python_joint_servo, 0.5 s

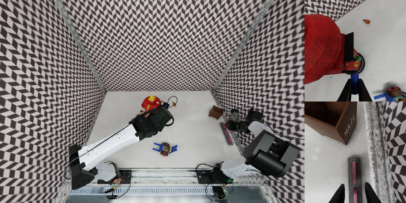R joints -41 93 58 -30 -18 -35, 312 -503 69, 49 -3 -87, -3 -100 1, 32. L joints -58 84 81 -49 -30 -12, 276 37 248, 69 -18 -70, -47 -85 -25, 12. Camera -44 66 797, 63 1 -78, 0 -100 -1
right.servo_j([-0.715, 1.630, 1.012, -0.520, -0.311, -0.609])
right.gripper.move(0.032)
left.servo_j([-1.007, 1.465, 1.413, -0.862, -0.520, -0.205])
left.gripper.move(0.012)

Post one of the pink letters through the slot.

left.servo_j([-1.000, 1.457, 1.435, -0.885, -0.531, -0.199])
left.gripper.move(0.007)
